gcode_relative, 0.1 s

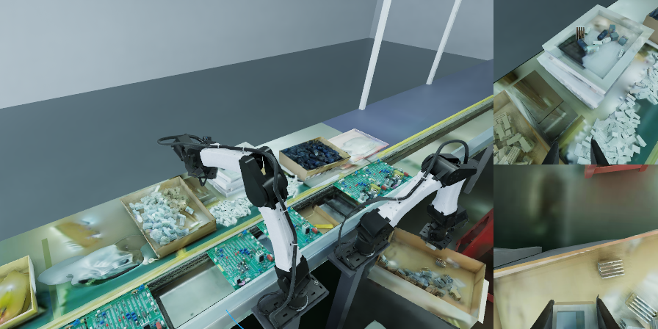R -92 -564 -148, 2 -38 -92, -100 -7 1, 36. L 498 154 187, 54 -52 -67, -70 -72 0, 27. Camera -310 550 824, 67 -48 -56, -58 -82 0

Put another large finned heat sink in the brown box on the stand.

T1 G91 G1 X-0.7 Y-0.3 Z-11.1 A-0.2 B0.0 C-0.1 S29.6
T2 G91 G1 X0.0 Y0.0 Z0.0 A0.0 B0.0 C0.0 S27.2
